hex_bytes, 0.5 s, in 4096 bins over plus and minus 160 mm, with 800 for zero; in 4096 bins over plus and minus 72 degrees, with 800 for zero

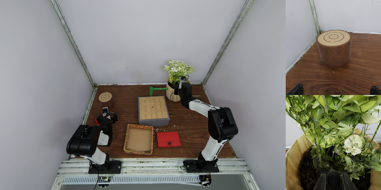R 293 674 662, 9 34 94, 100 -1 -9, 26. L -281 765 467, -27 21 94, 96 9 25, 94. Camera 873, -1 76 65, 100 1 0

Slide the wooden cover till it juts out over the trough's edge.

7FE7F97D580080080082C800800800800800800000
